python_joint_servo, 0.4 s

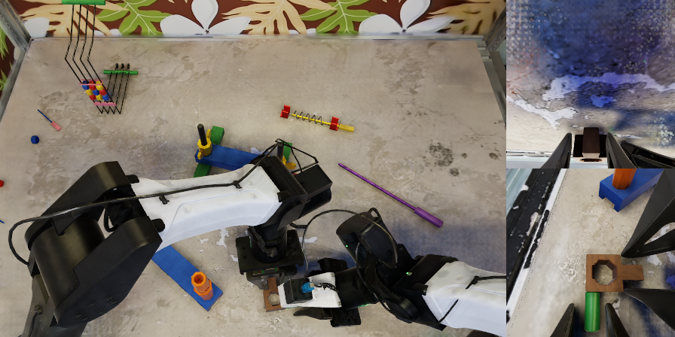R joints 39 78 16 2 -37 -50, 116 -75 15, -9 70 -71, 99 14 2, 27. L joints -57 123 86 -62 19 -64, 152 -26 18, -36 -5 -93, 16 -99 -1, 32. Camera -6 -5 720, 48 1 -88, 1 -100 -1
right.servo_j([0.675, 1.368, 0.281, 0.033, -0.649, -0.866])
right.gripper.move(0.027)
left.servo_j([-1.000, 2.151, 1.504, -1.077, 0.337, -1.124])
left.gripper.move(0.032)

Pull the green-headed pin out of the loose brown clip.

right.servo_j([0.675, 1.371, 0.279, 0.046, -0.645, -0.863])
left.servo_j([-1.000, 2.157, 1.507, -1.065, 0.339, -1.124])
